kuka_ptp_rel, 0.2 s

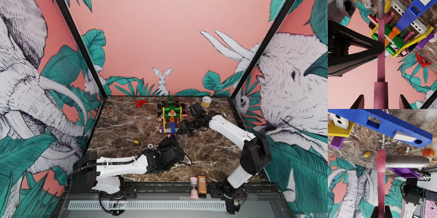R joints 29 96 77 -48 -43 101, 271 -21 168, -10 73 -67, -91 -34 -24, 6. L joints -73 77 49 -9 -58 103, 231 22 208, 93 -17 -33, -10 74 -66, 39. Camera -118 71 880, 63 -2 -77, 0 -100 2

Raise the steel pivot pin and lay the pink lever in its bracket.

R: GRIP(0.0)
L: PTP_REL {A1 -0.05, A2 0.01, A3 -0.26, A4 -0.06, A5 0.13, A6 -0.03}
L: GRIP(34.2)
